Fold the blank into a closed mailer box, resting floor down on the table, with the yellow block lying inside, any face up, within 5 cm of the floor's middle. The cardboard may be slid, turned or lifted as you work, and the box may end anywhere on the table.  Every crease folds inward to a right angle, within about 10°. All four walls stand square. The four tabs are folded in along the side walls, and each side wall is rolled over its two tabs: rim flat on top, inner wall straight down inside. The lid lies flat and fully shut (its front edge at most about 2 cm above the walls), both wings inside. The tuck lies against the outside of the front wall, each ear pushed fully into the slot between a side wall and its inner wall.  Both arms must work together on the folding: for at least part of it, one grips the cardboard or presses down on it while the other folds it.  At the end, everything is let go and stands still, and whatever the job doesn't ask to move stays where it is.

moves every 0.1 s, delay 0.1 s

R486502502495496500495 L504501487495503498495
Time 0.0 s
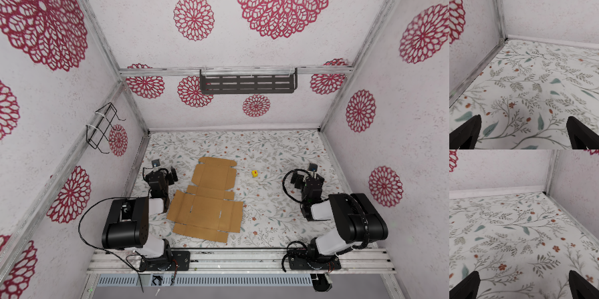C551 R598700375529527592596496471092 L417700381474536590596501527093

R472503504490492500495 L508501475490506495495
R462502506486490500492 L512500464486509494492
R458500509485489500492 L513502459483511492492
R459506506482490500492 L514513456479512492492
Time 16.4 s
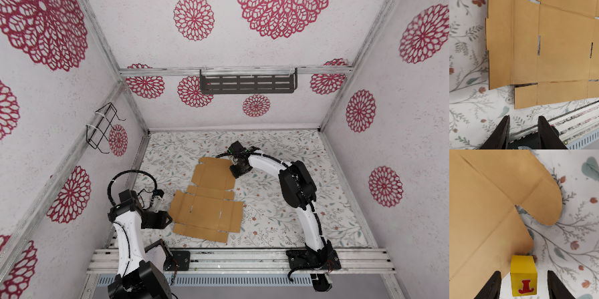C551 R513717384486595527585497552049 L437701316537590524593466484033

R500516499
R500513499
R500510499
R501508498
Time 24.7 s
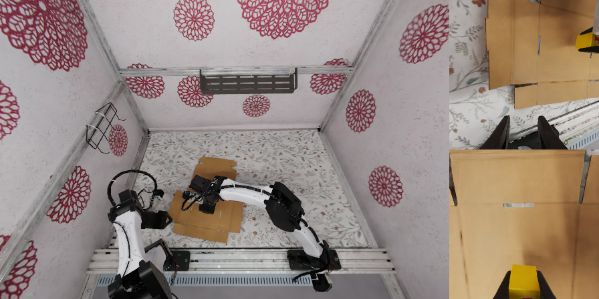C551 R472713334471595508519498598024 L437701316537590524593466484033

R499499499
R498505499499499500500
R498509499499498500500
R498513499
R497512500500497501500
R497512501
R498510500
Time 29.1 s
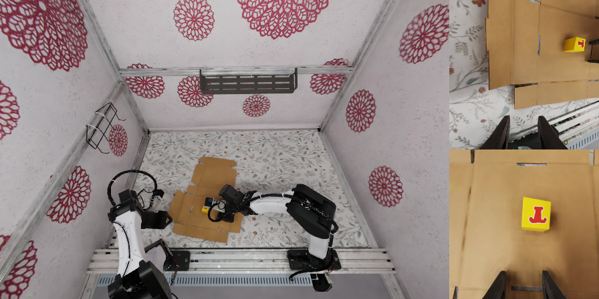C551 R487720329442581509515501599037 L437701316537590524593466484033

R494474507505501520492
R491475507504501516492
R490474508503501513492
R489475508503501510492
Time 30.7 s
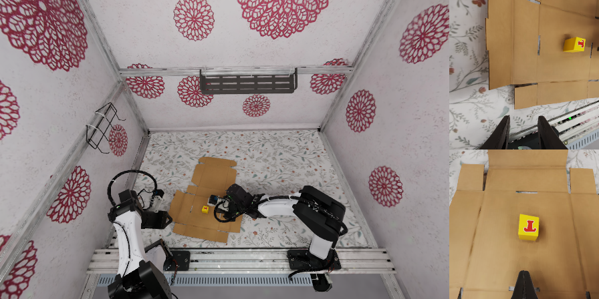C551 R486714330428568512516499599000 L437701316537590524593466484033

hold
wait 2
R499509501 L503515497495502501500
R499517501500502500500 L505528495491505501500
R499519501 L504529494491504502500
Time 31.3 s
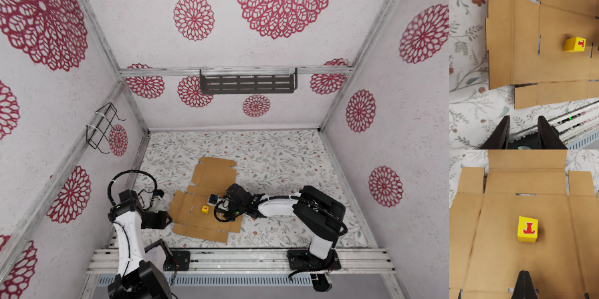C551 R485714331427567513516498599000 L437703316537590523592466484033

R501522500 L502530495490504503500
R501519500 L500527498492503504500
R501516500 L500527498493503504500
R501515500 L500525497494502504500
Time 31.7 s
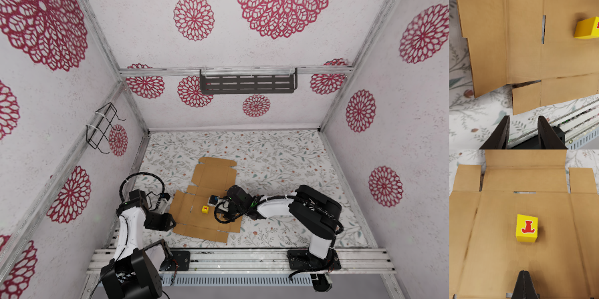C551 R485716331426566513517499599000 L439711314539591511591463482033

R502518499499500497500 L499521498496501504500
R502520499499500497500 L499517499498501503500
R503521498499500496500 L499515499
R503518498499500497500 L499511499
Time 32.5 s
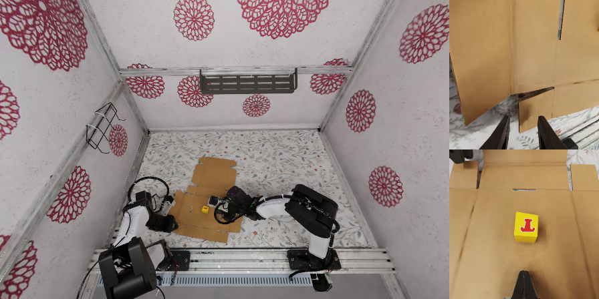C551 R485719331426566513517499599000 L439719314538592507592464482033

R503513498499500497500 L500509497
R503513498499500497500 L500506498
R503513498499500497500 L500505497
R503513498499500497500 L500505496
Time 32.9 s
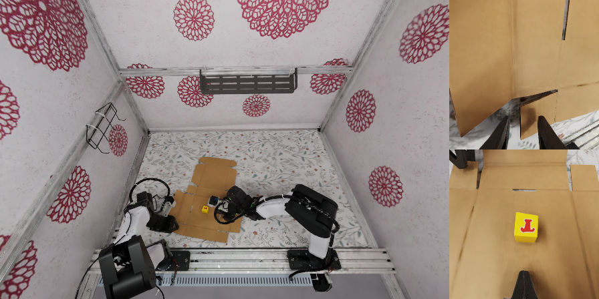C551 R485719331426566513517499599000 L439721314537592508592464482032

R503512498499500497500 L500505495
R502510499 L500504495
R502509499 L500504495
R502509499 L501504495
R502508499 L501504495
R502509499 L500504495
R502509499 L500504495
R502509499 L500504495
R502509499 L500504495
R502509499 L500504495
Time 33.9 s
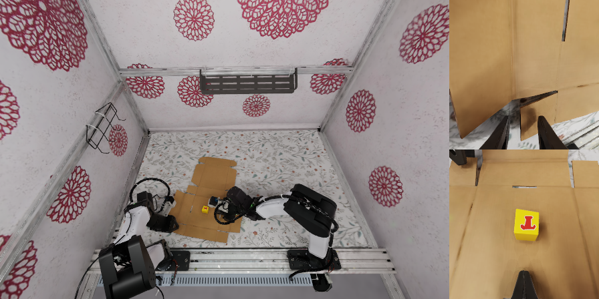C551 R485720331426566513517499599000 L439721314537592508592465482032

R502508499 L500504495
R502507499 L500504495
R503507498 L500503496
R503507498499501497500 L500502498
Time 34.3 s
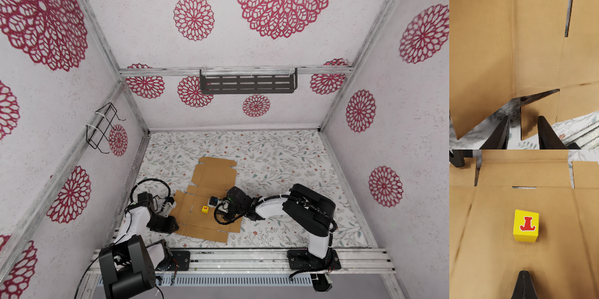C551 R484720331426566513517499599000 L439721313537593506592465482032

R504507498499501497500
R504507498499501497500
R502505499500500498500 L504501499
R500503500500500500500 L507501498
R500503500 L510501498
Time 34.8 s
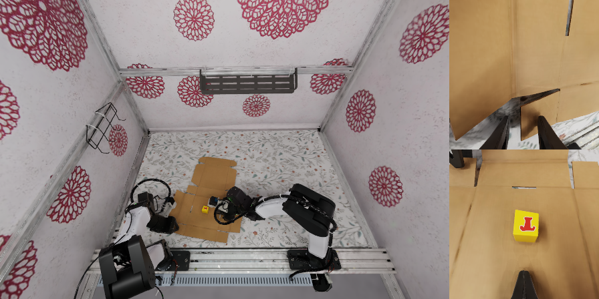C551 R484720331426565513517499599000 L440722313536593506592465482032

R501503499 L510501497
R502503499 L507501497
R502503498 L504501497
R502503498 L504497497
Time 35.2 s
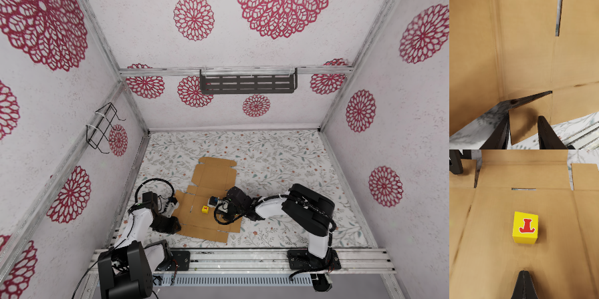C551 R484720331425565514517498599000 L442722313536593506592466481032

R502503498 L505494497
R502503498 L507491497
R502503499 L508488497
R502503499 L510486497501499503500
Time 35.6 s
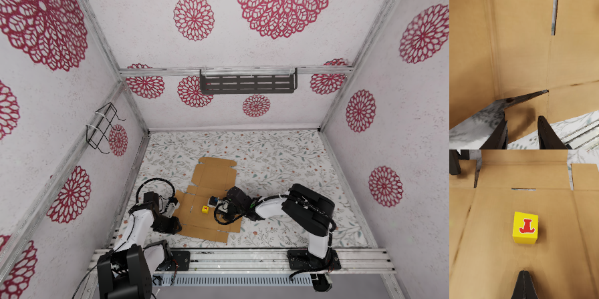C551 R484720331425565514517498599000 L443721313535593506592466481032

R502503498 L511484498501499506500
R502503498 L510485499502498508500
R502503499 L507488500501496508500
R502503499 L504490500501494508500
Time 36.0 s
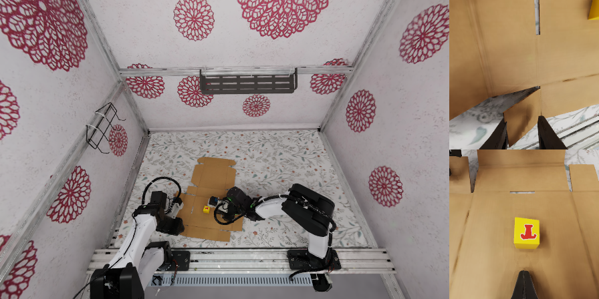C551 R484720331425565514517498599000 L447718311529595507593473477032

R502503499 L503491501501494508500
R502503499 L503490503502494509500
R502503498 L504490504503495509500
R502503498 L504490505504495509500
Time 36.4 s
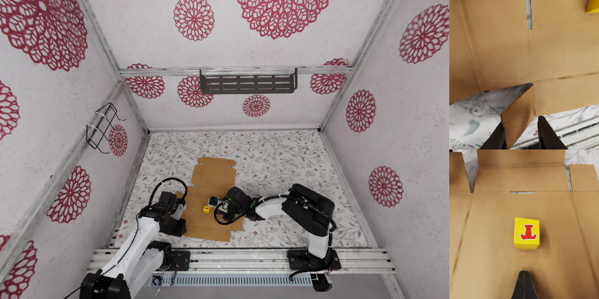C551 R484720331425565514517498599000 L449718310521598506595481477032

R502503499 L504490505504494509500
R502503499 L504491506504494508500
R502503499 L504491506504494507500
R502503499 L505492506504494507500
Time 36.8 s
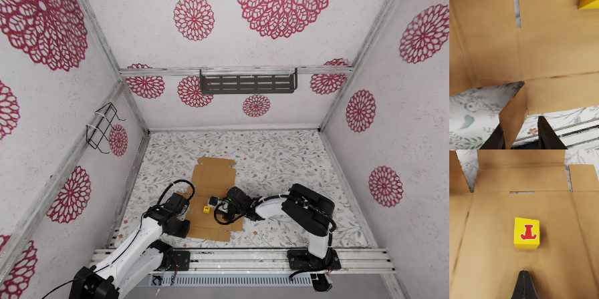C551 R484720331425565514517498599000 L451717309513599508597489476032

R502503499 L506492506505495507500
R502503499 L501493508504495506495
R502503499 L496492510505495506495
R502503499 L492492511505495505495
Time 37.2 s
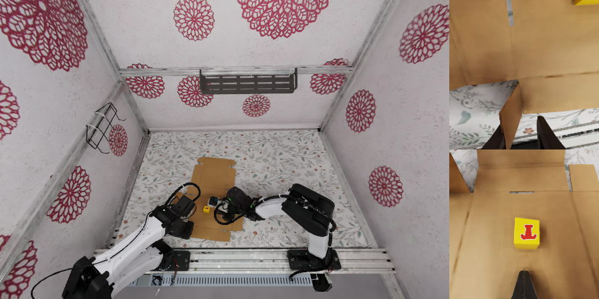C551 R484720331425565514517498599000 L453717308507599509597496477029

R502503499 L492491512505497506500
R502503499 L494492510504498504492
R502503499 L496492509504498503492
R502503499 L498493507503498502492
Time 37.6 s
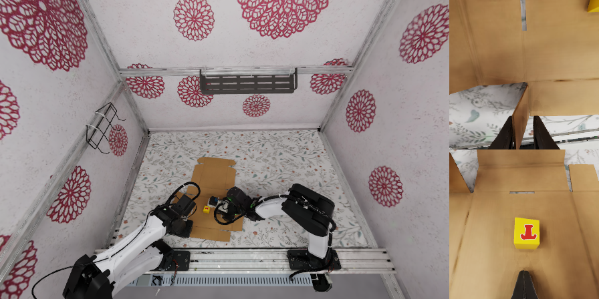C551 R484720331425565514517498599000 L451716309502599511598500479021

R502503499 L498493507503498501492
R502503499 L499493507503499501492
R502503499 L499492507503499500494
R502503499 L499492507503499500495
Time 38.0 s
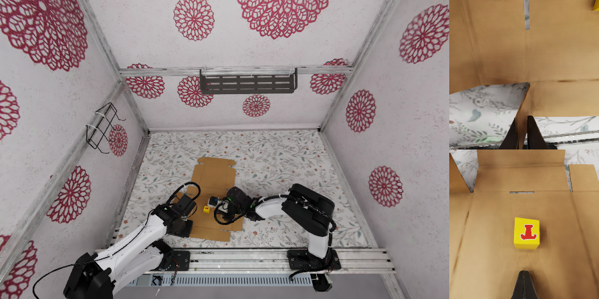C551 R484720331425565514517498599000 L451717309501599510598501479009

R502503499 L499493506503499501495
R502503499 L498493506503499501495
R502503499 L497493505503499502500
R502502499 L497493505503499502500
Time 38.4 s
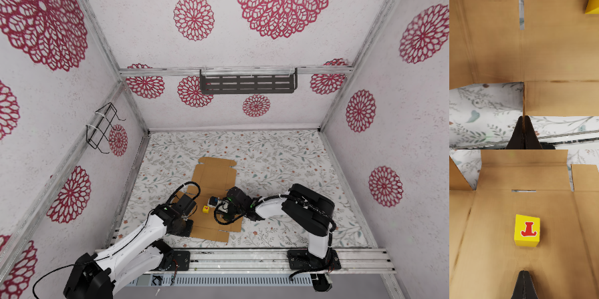C551 R484720331425565514516498599000 L451716310502599511598501479002

R502502499 L497493505503499502500
R502502499 L497493505503499502506
R502502499 L497493505503499502500
R502502499 L496493506503499502500
R502502499 L496493506503498502500
R502502499 L497493505503499502500
R502502499 L497493505503499502500
R501502499 L497493505503499502500
L496493506503498502500
L496493505503499502500
L497493505503499502500
L497493505503499502500
L497493505503499502500
L496493506503498502500
L496493506503498502530
R499502500 L496493505503499502530
L498469502503499501518
L499444499
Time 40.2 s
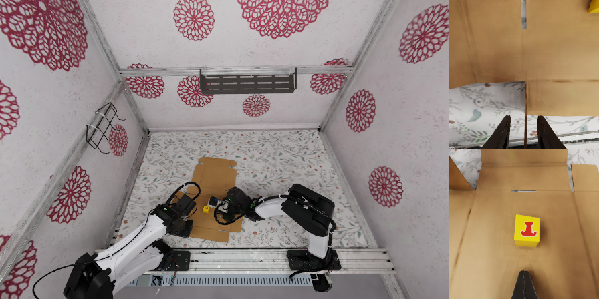C551 R484720331425565514516498599000 L451716310500599510598502480031

L498445519504499496500
L495464535503499493500
L490486544499499492500
L496492551499504490500
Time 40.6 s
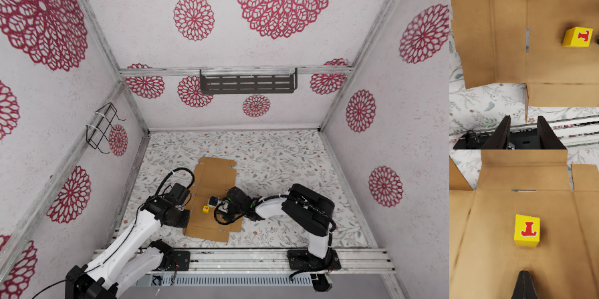C551 R484720331425565514516498599000 L450702317505599515599497486031

L504487561505507486500
L507483568510507484500
L507489569508507485500
L506497569504507486500
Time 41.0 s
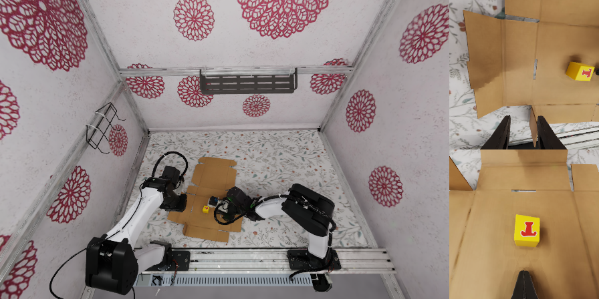C551 R484720331425565514517499599000 L448702332514599509598487487031

L504503568500507487500
L503505568500506487500
L502504567500505487500
L502504566499505487500
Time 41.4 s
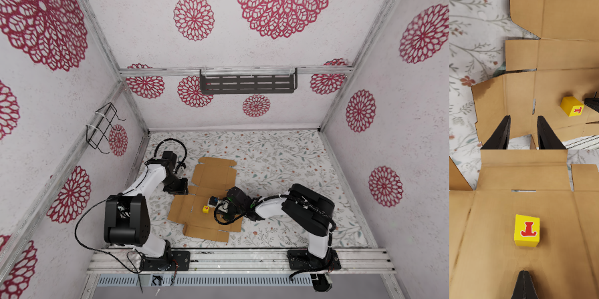C551 R484720331425565514517499599000 L449706351526597503596475486031

L502500545500504490500
L502496523501503493500
L502492503501502496500
L501491501502501497500
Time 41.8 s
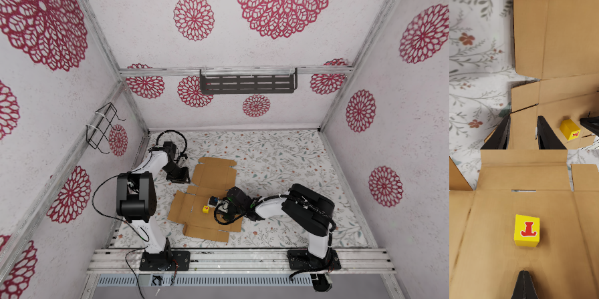C551 R484720331425565514517499599000 L449709365533594501593468484031

L500491503502501498500
L500491503502501498500
L500491503502501498500
L500491503503501498500
L500491504503501498500
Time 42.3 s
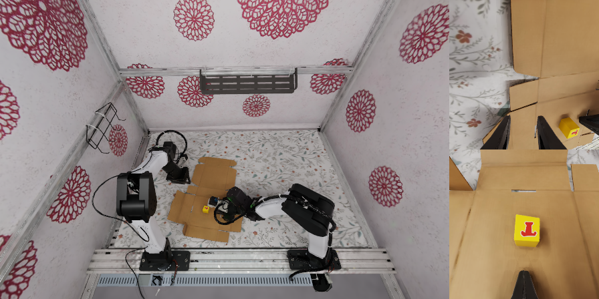C551 R484720331425565514517499599000 L449709365533594500593467483031

L500491504503501498500
L500491504503500498500
L500491504503500498500
L500491504503500498500
L499504502503500498500
R500501500 L499515501503499498500
L498523500502498498500
L498523501502498498500
L498519505503498499500
L498513506503498499500
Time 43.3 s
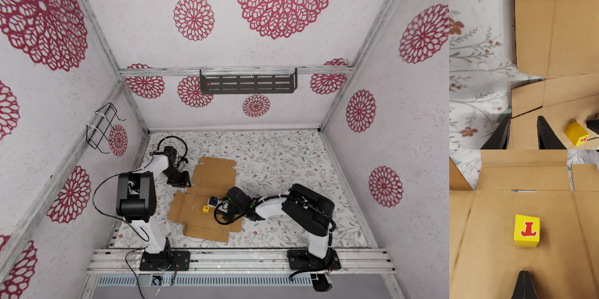C551 R484720331425565514517499599000 L449715363534594500593467484031

L499513505
L500514504
L500515502
L500513501
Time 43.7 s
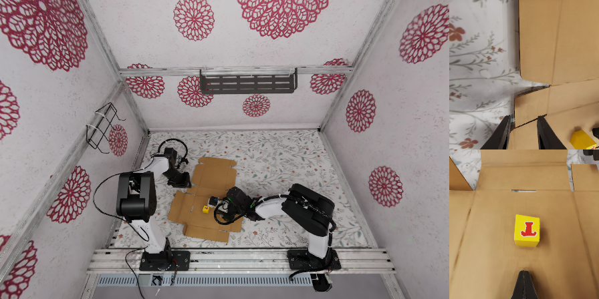C551 R484720331425565514517499599000 L449717364534594503593467483031

L500512501
L501512502
L501513501
L501513500
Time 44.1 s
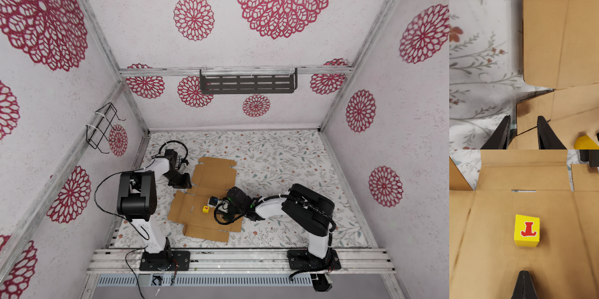C551 R484720331425565514517499599000 L449720364534594504593467483031

L501510500
L501508500
L501506500
L501506499
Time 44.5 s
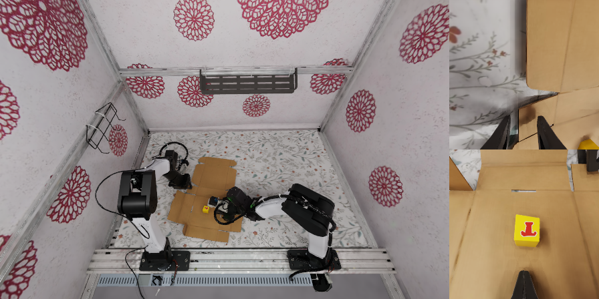C551 R484720331425565514517499599000 L449721364534594504593467484031

L501506499
L501506499
L501506499
L501506499
L501506499
L501505498
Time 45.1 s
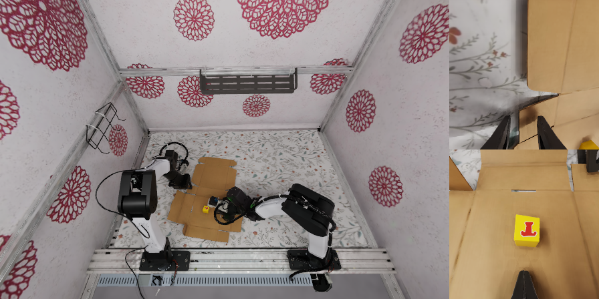C551 R484720331425565514517499599000 L449722364534594504593467484031

L501503499
L501503498
L501503499
L501503499
L501503499
L501504498
L501503499
L501503498
L501503499
L501503498
R500501500 L504504498
R500500500 L508504498
L510504497
L512504497
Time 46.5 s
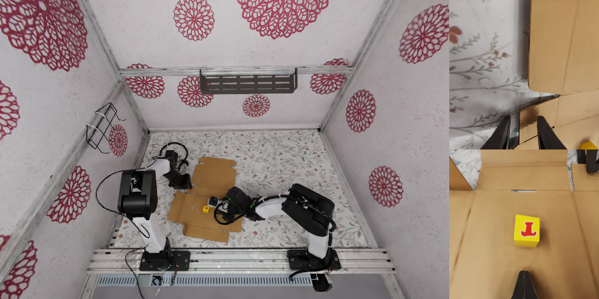C551 R484720331425565514517499599000 L449722364534594504593467486031

L511504496
L509504496
L508500495
L508497494
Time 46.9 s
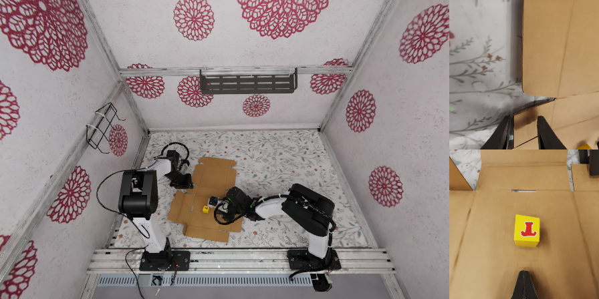C551 R484720331425565514517499599000 L451722365534594505593467486031

L511494494
L512490494
L512487495500501503500
L513484494500501506500
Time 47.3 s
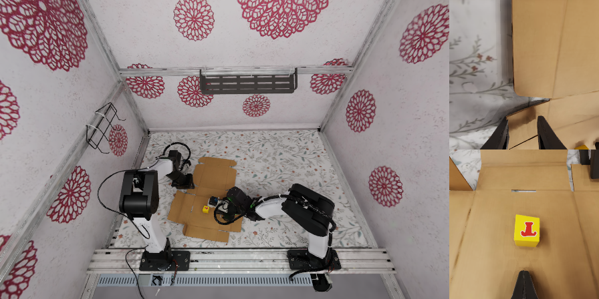C551 R484720331425565514517499599000 L452722364534594504593467486031

L516482493501502511500
L519479492501501513500
L523479490501501513500
L524481488500500513500
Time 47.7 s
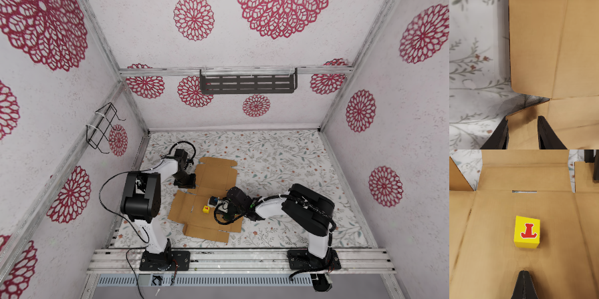C551 R484720331425565513517499599000 L454720365520598506597482484032

L519485488499500508500
L517489489498499507500
L507489497501498508500
L504488501503497508500
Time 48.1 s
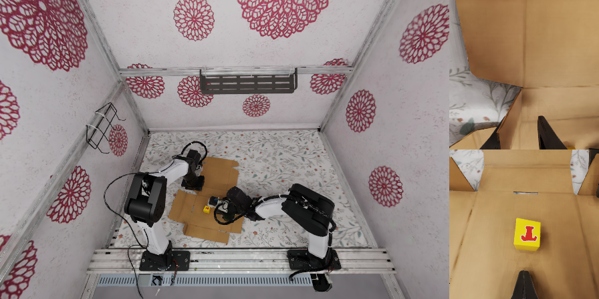C551 R484720331425565513517499599000 L462719360512599503598489481032

L502489504503498507500
L498489504503499507495
L493489506504499507495
L489490506504499508500
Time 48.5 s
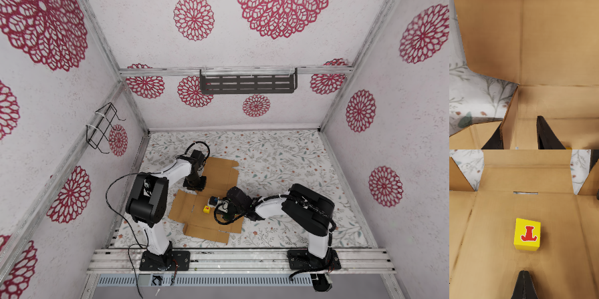C551 R484720331425565513517499599000 L463718359507600504598494483029

L489491506504499509500
L491491505504500507495
L494491505503500505495
L496490505503500504492
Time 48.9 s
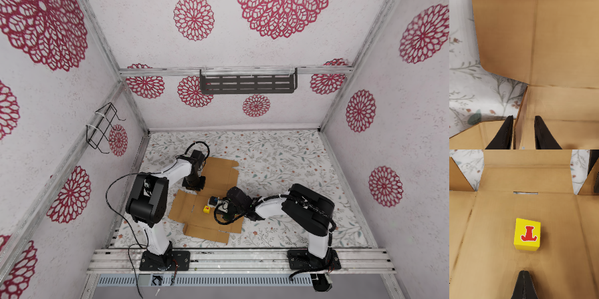C551 R484720331425565513517499599000 L461718360502600505599499483024

L497490504503500503492
L497490504503500503492
L498490505503500503492
L497491505503500503494
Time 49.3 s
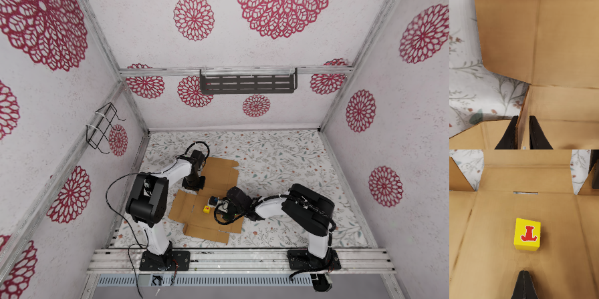C551 R484720331425565513517499599000 L460718360501600505599500483013

L498490505503500503495
L498490504503500502495
L498491505503500502495
L495491505503499503500
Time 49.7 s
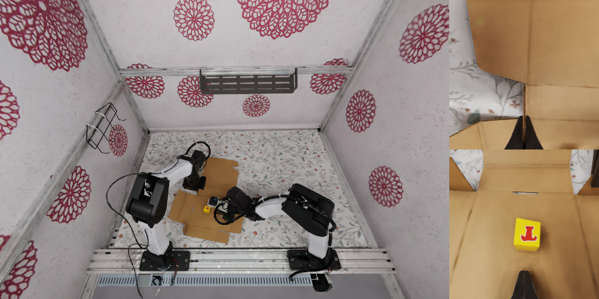C551 R484720331425565514517499599000 L461718359501600505598500482003

L496491505503499503500
L496491505503499503500
L496491505503498503506
L495491505503498503500
L495491505503498503500
L495491505503498503500
L496491505503498503500
L496491505503498503500
L496491505503498502500
L495491505503498502500
L496491505503498502500
L496491505503498502500
L496491505503498502500
L496491505503498502500
L496491505503498502500
L496491505503498502500
R500493500 L497493504503498502500
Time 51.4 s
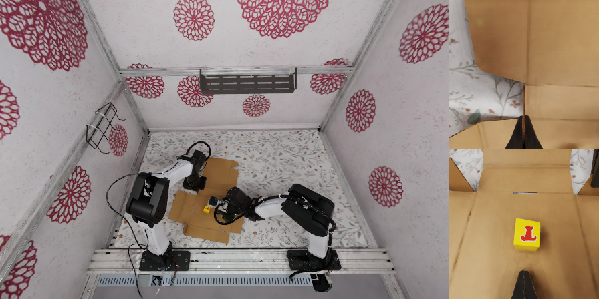C551 R484720331425565514517499599000 L461718359501600505598500481002

R500487500 L499496502503499502500
R500487499 L500498501503499502500
R499487499 L502500500503500501500
R497486500501499503500
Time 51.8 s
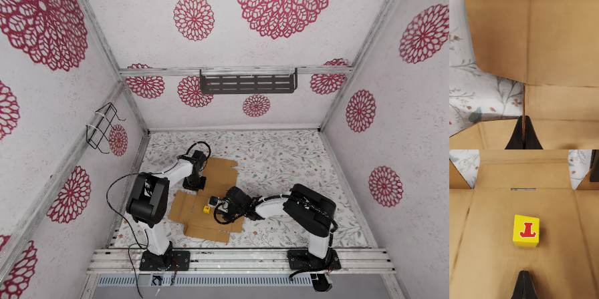C551 R485720331427567514518499598000 L461718359499600505599501483002

R495485500501499504500
R495485500501499504500
R494485500501498504500
R494484500501498505500
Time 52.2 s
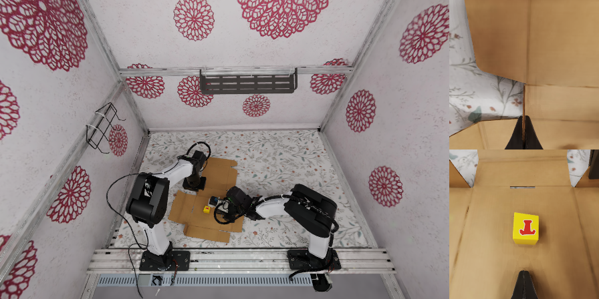C551 R485720331428568514518499598000 L461718359499600505599502484002

R493484500501498505500
R493479500501498505500
R493475500501498505500
R493470501502498505500
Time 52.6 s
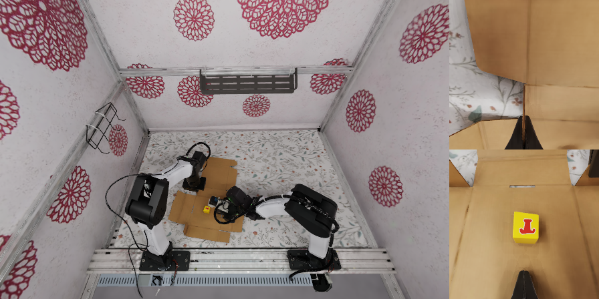C551 R486720331429569513518500598000 L461718359499600506599502484002

R491466501502498506500
R488462503503498508500
R485458504504498510500
R485455507501504511532
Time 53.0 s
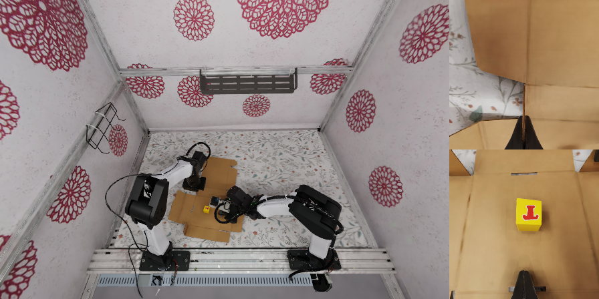C551 R489720329433574512519502598000 L461718359499600507599503484002

R485453509499510513532
R484451511497515514520
R483449512496518515500
R482449511496519515500 L500501498
